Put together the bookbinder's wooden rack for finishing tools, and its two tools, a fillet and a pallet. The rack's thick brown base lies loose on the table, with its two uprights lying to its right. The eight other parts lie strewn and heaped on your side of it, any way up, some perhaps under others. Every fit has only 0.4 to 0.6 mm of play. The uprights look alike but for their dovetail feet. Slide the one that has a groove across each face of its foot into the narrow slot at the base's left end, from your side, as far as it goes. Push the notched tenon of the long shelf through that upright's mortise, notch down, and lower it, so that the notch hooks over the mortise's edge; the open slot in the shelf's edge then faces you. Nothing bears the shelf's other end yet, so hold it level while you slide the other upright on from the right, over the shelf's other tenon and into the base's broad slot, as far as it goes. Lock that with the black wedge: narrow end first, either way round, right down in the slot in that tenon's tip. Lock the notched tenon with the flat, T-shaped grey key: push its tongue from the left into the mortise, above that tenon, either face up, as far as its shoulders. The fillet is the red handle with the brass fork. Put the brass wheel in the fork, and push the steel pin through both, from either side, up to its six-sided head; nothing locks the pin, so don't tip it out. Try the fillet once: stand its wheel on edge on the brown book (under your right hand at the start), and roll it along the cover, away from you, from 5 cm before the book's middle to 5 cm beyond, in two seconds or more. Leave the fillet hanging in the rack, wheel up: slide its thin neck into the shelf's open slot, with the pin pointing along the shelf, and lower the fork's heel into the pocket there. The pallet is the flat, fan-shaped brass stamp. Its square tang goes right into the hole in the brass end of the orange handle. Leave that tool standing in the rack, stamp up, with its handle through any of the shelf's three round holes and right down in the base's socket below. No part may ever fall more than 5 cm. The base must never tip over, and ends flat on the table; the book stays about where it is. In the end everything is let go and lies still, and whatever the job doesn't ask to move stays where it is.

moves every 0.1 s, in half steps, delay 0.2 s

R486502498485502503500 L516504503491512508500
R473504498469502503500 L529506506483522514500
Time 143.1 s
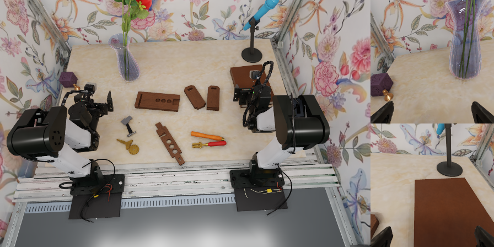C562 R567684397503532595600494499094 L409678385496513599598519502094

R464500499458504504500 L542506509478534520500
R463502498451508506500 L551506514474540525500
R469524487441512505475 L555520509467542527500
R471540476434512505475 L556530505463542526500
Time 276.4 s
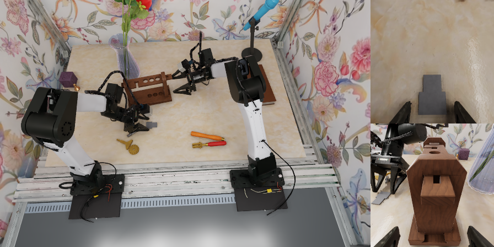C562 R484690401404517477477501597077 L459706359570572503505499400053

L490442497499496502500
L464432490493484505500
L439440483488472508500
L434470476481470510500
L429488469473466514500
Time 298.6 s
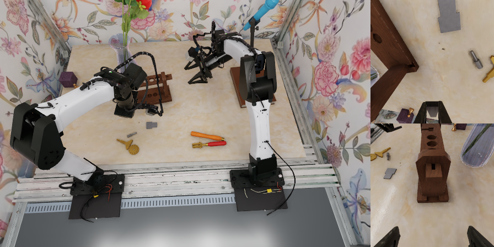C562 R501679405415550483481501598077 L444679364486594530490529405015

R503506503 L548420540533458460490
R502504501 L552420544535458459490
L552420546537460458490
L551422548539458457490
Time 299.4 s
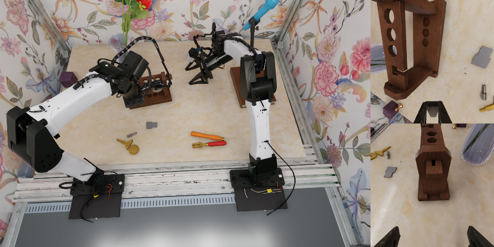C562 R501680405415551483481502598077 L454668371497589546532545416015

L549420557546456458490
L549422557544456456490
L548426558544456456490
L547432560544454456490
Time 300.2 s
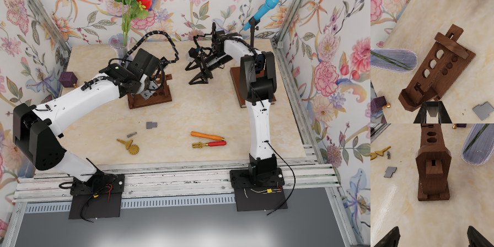C562 R501680405415551483481502598077 L465660382498573569571550450015

L546434557547454453490
L545436556547454453490
L544438553547454453490
L543440552548454452490
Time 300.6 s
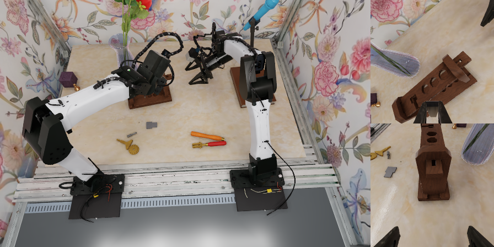C562 R501680405415551483481502598077 L470659388493563577585544471015

L541444550548454452490
L538446548547456453490
L535448542544460456490
L530448536541466461490
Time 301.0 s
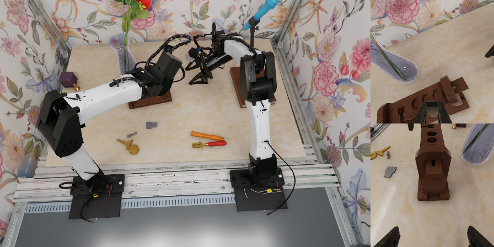C562 R501680405415551483481502598077 L476658394486553584594534494015

L525450529537472465490
L522454524531474469490
L522456521529478472490
L523460519527478473490
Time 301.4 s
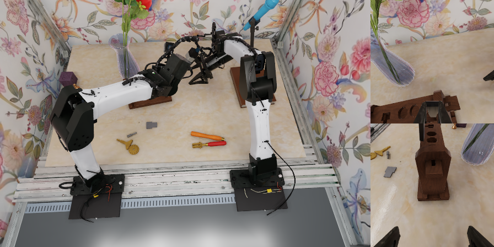C562 R501680405415551483481502598077 L479658399480545587597522511015

L521464518526480475490
L521464515524484478490
L517462511521488481490
L512460507518490484490
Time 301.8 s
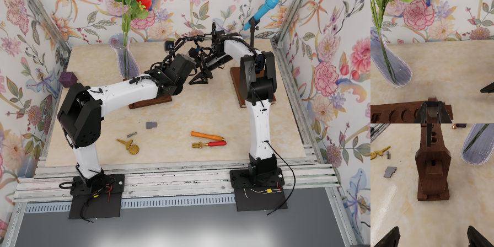C562 R501680405415551483481502598077 L480659401476542588597516518015

L513458506519492487490
L513460506517494488490
L515464504515496489490
L512470505513496490490
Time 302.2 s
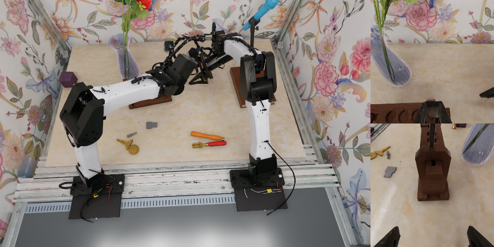C562 R501680405415551483481502598077 L481657401475539589597513521015

L506478502508498494490
L502490501
hold
hold
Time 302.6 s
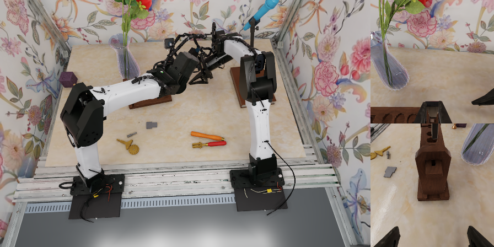C562 R501680405415551483481502598077 L482654402475536590597508523015

hold
L498512499
L498522499499504502490
L497532497499506502490
L494540495496506505490
L494538495496508505490
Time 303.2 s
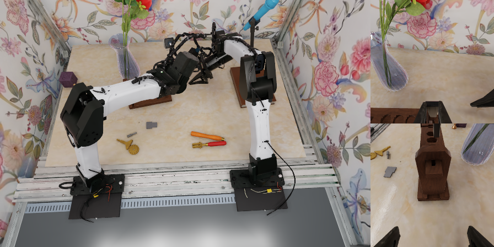C562 R501680405415551483481502598077 L482655402476535591597507523015

L500522497496508502490
L500520497496508502490
L500518497496508502490
L497526495495508503490
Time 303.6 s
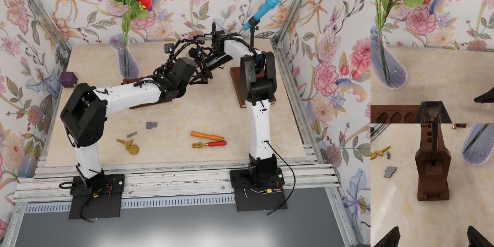C562 R501680405415551483481502598077 L482658401477535591597508522015

L496528492493508505490
L497522495495508503490
L498514496496508502490
L498510496496506502490
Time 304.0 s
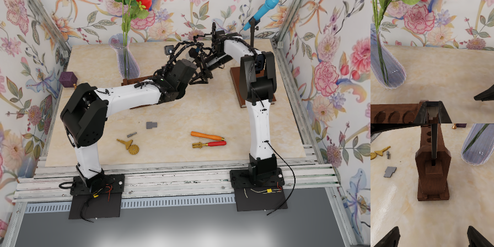C562 R501680405415551483481502598077 L482661401478535591598508521015

L497508495495506503490
L497508495495506503490
L497508495495506503490
L495506496
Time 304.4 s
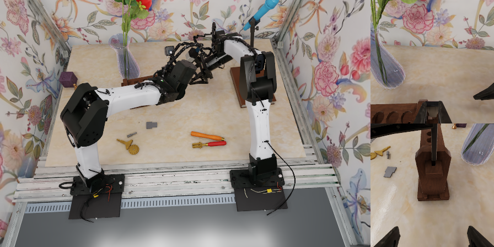C562 R501680405415551483481502598077 L482661401479535591598508520015

L495500496
L496492499
L494488501
L496492502
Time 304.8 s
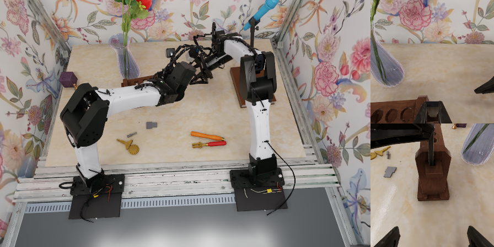C562 R501680405415551483481502598077 L482663400481537591598510517015

L496498502
hold
hold
hold
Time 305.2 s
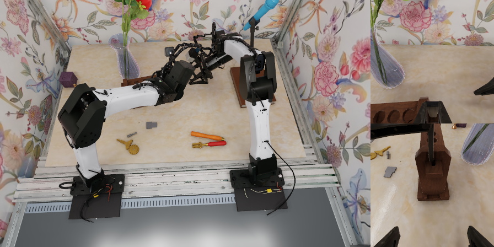C562 R501680405415551483481502598077 L482662401481537591598509517015

L497506503
L493508505
L495508503
L497508503
L502504501
hold
L503504500
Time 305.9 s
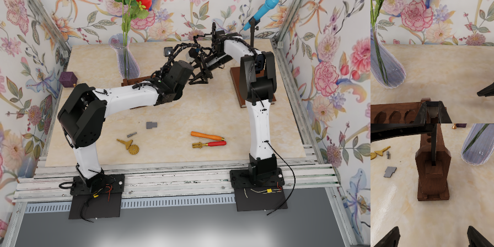C562 R501680405415551483481502598077 L481662401480537591598509518015

L503504500
L502504501
L503504500
L500504500
L500504500
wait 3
L502508501
L502514501
L500514500
L500514500
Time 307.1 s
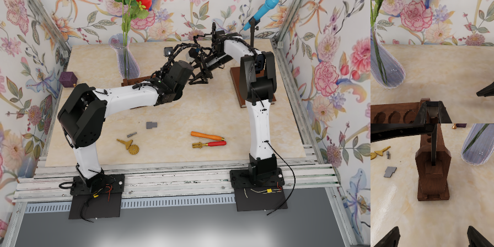C562 R501680405415551483481502598077 L481663401481536591598509517015

L502510501
L502508501
L502508501
L502510501
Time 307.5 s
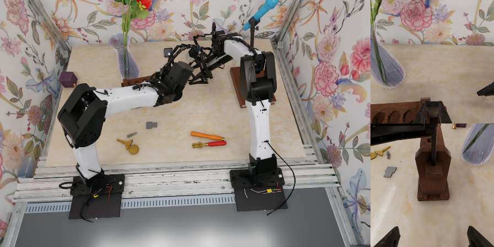C562 R501680405415551483481502598077 L481663401481536591598509517015

L502510501
L502510501
L502508501
L500506500
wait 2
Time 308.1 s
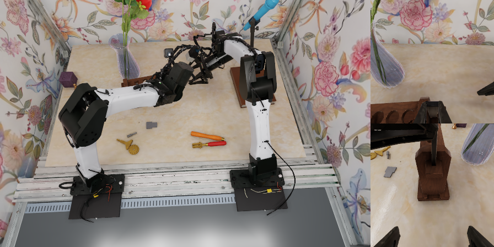C562 R501680405415551483481502598077 L481664401480537591598509517015

hold
L500506500
L500512500
L500516500
L500520500
L500518500
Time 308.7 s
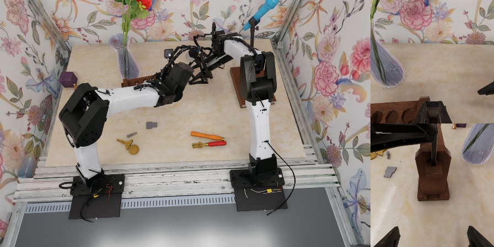C562 R501680405415551483481502598077 L481666401480537591598510517015

L502516501
L502510501
L502506501
hold
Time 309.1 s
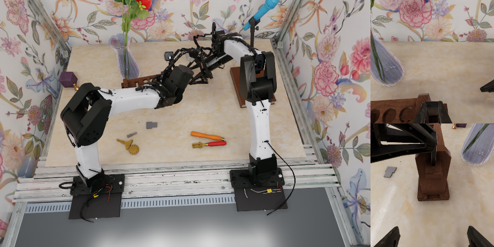C562 R501680405415551483481502598077 L481668401480537591598510517015

hold
hold
L500502500500500500517
L500502500500500500517
L500502500500498500515
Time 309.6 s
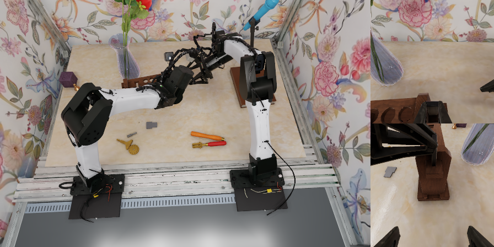C562 R501680405415551483481502598077 L481668401480537591598510517016

hold
hold
L500496500
L500494500
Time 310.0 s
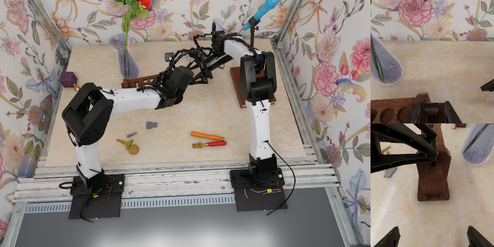C562 R501680405415551483481502598077 L481669401480537591598510517031

L498494499
L500494500
L500494500
L500494500
L500492500
L502492501
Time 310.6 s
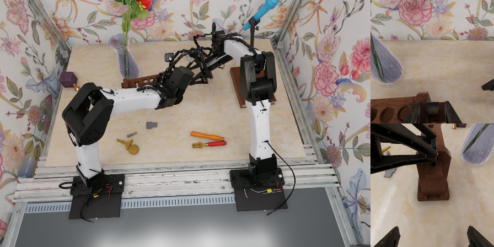C562 R501680405415551483481502598077 L481669401480537591598510518031

L503492500
L503494500
hold
hold
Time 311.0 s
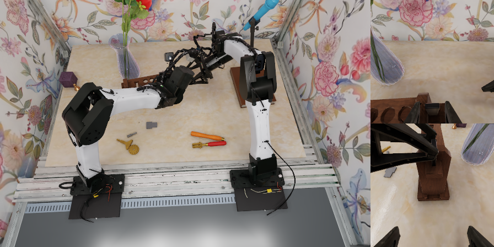C562 R501680405415551483481502598077 L481669401479537591598510518031

hold
L505478478
L509458455500502500500
L501454443496516502500
L488450440494530501500
L470468449489540504500
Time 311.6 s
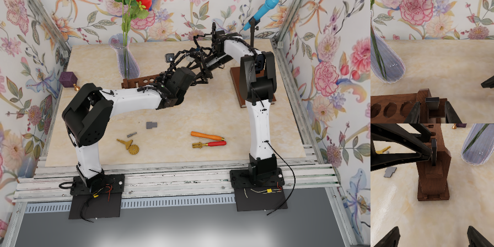C562 R501680405415551483481502598077 L483667397480538591598512516031

L468494457485548508500
L476512467484554510523
L481520466484558510523
L487518466484562507512
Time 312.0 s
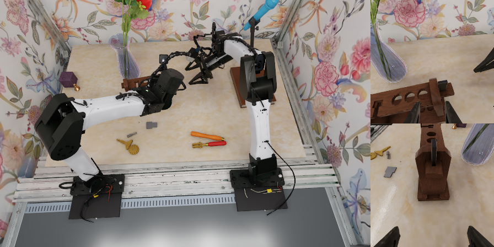C562 R501680405415551483481502598077 L476663389495543590599514498042

L491514464485564506500
L492514462485564506500
L495518459486566507500
L494526454485566508500
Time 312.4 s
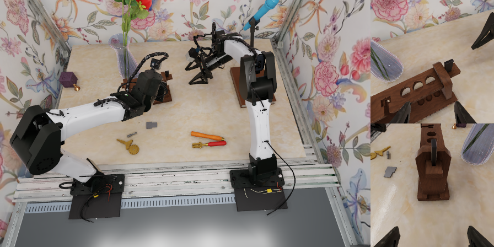C562 R501680405415551483481502598077 L470665385515551585595516474054

L493534450484568510500
L491540445482568509500
L491542443482568509500
L493544440482568509500
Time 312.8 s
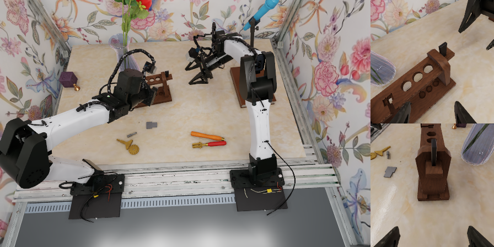C562 R501680405415551483481502598077 L464669380534559573583517447054

L493546437482570509500
L498542441485562506500
L499536445487556503500
L504532446489550501500
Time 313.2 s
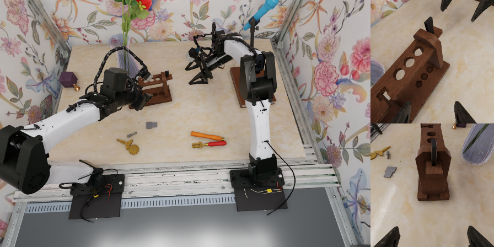C562 R501680405415551483481502598077 L460673376545566559569516430054

L501530452490546499500
L494540448486550501500
L488548446485556503500
L485554440482560503500
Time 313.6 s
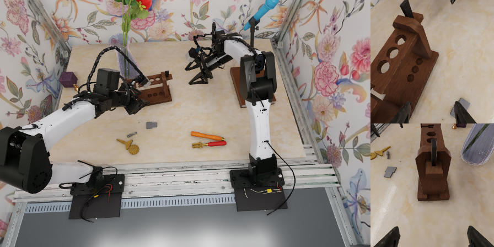C562 R501680405415551483481502598077 L457679371554571545553513416054

L488548440483564502500
L489542441486566498500
L491538443487564497500
L497526448490552494500
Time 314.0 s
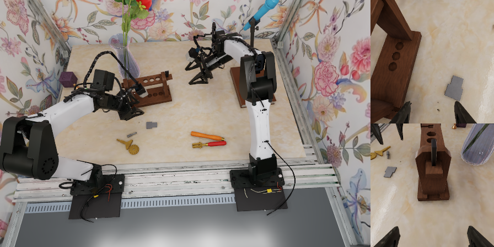C562 R501680405415551483481502598077 L452688365557579523531505405054

L509522455492540491500
L518518466496530489500
L519520474497522487500
L519520477497518487500
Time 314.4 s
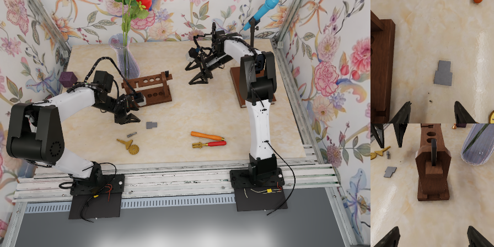C562 R501680405415551483481502598077 L451693361558581511515502401054

L521518478496516486500
L521518478495514488500
L521518475495512488500
L521518475495512488500
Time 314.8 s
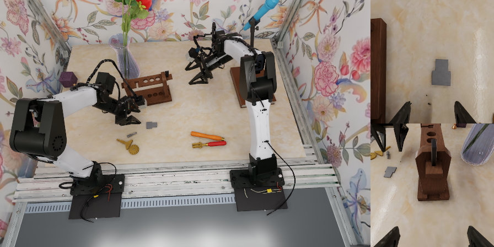C562 R501680405415551483481502598077 L451696361558581508511502401054

L519518474495512488500
L519514474495510488500
L517510473495508488500
L518504476495508488500
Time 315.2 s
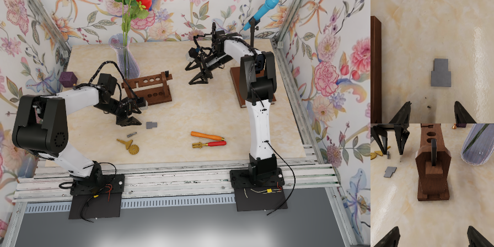C562 R501680405415551483481502598077 L451698361558581506509502400054

L518502476495508488500
L516502477495508488500
L516502477495506488500
L515502479493506489500
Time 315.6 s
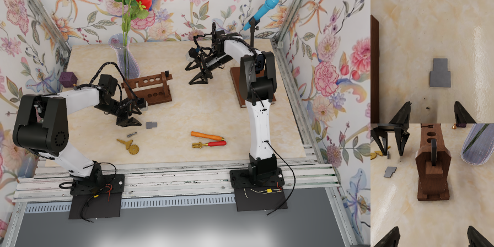C562 R501680405415551483481502598077 L452698361559581506508502400054

L511500483495504491500
L506498492498502493500
L504498495
hold
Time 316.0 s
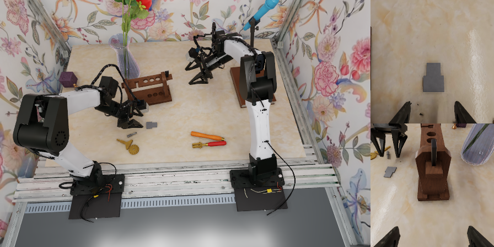C562 R501680405415551483481502598077 L454699358563578503505499400054

hold
hold
hold
hold
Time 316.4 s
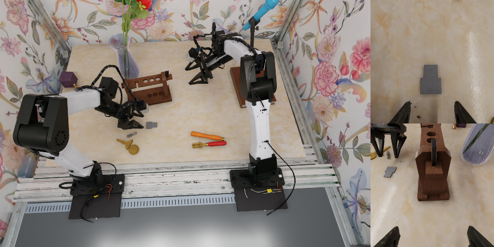C562 R501680405415551483481502598077 L454699358563577502505499400054

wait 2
L502506501
L506514502
L510520503
L513526503
L512526505
L509524505
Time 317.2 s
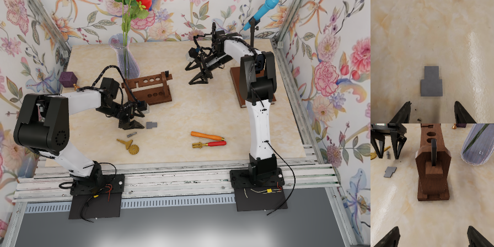C562 R501680405415551483481502598077 L455700358564577503504500400054

L509520505
L509520505
L509522502
L507522504
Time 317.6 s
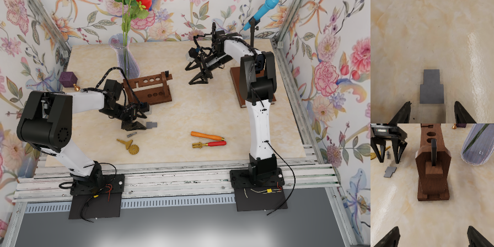C562 R501680405415551483481502598077 L457703358564577503504500400054

L507524504
L505520504
L503514503
L500510503
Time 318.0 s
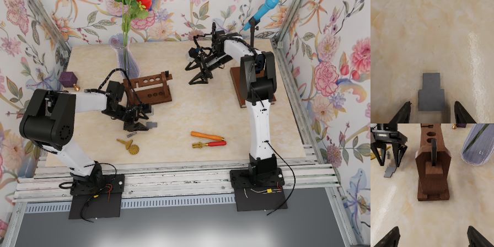C562 R501680405415551483481502598077 L458706358564577503504500400054

L497508503
L497508500
L497508500
L497508500
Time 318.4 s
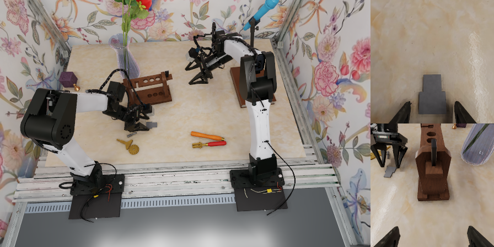C562 R501680405415551483481502598077 L459706359564577503505500400054

L497508500
L497504500
hold
hold
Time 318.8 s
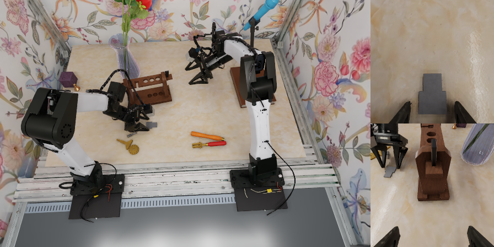C562 R501680405415551483481502598077 L458707359563577503505499400054

hold
R471496494500496500460 L500500500500498500460
R443490487500494500460 L500500500500498500460
R431486486500494500460 L500500500500498500464
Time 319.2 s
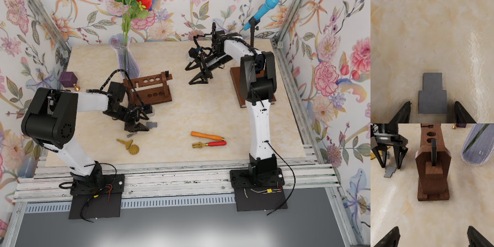C562 R501680405415551483482502598059 L458707359563578503506499400036

R441488490503496500461 L499468502500500500468
R467488501503500500470 L496438502500500500468
R491488511504502501494 L496432505503500500468
R503488515504504501500 L486424517
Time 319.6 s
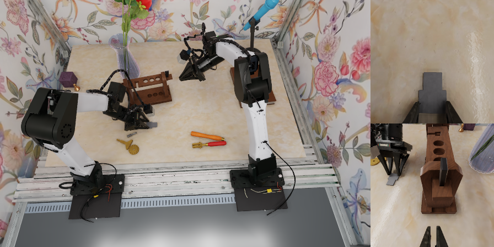C562 R492680401416550478477504597000 L458706358563578502506498400033

R503490513506504499500 L473434517
R503488513506504499500 L462438518500498500490
R501490511 L456436518
R502494507 L455434517
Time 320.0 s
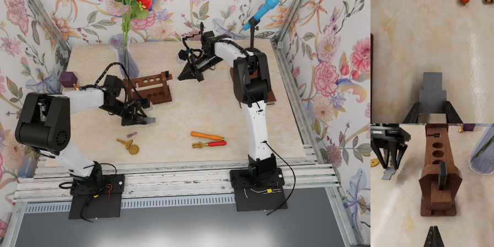C562 R492679402416550479478504598000 L455697361562578504508499400033

R502498504 L453434518
L452434517503502497490
L452438514
L453442513
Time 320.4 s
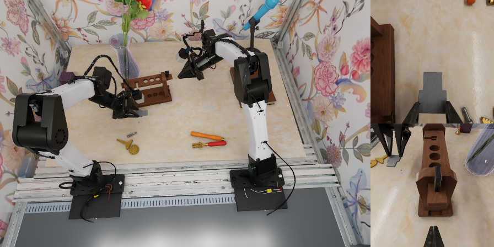C562 R492678402416550481479502598000 L448689366561579507510501400033

L454444514497504495490
L464454509497504495490
L472460503495504493490
L483468496495504493490
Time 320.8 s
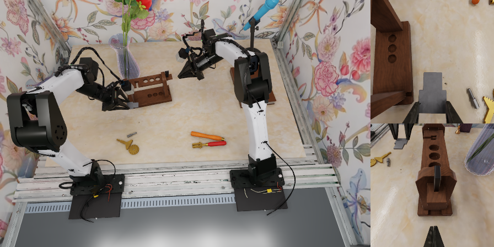C562 R492679402416551481479502598000 L439682370561579508511502401033

L487472500497502495490
L489474501498502493490
L489476504499502494490
L476466514499500494490
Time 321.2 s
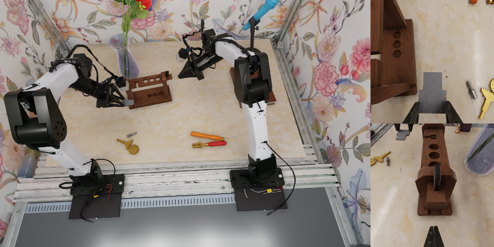C562 R492679403416551481479502598000 L437679370561579507510500401033

L465456520499500494490
L462454520501498493490
L467460514499500494490
L476466504498502493490
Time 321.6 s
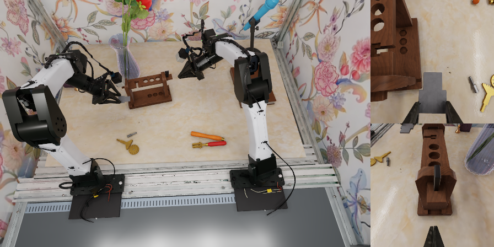C562 R492679403416551481479502598000 L432675375560579509512502401033

L479468503497502495490
L465460517498498493490
L453454528498496493490
L448454535498494493490
